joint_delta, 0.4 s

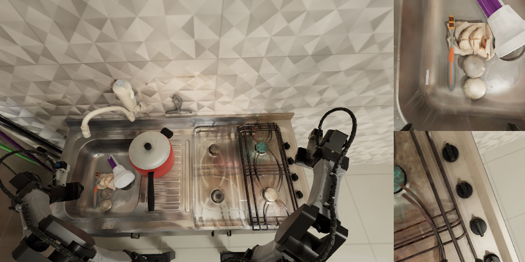R joints -36 105 86 -49 -6 -14, 361 -439 311, 38 -14 -92, -35 -94 0, 21. L joints 53 107 78 -46 15 46, 278 492 256, 36 4 -93, 9 -100 -1, 69. Camera 73 -30 1094, 48 1 -88, -2 -100 -3

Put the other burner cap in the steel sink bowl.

R500500500500500500501 L500506514486508503501
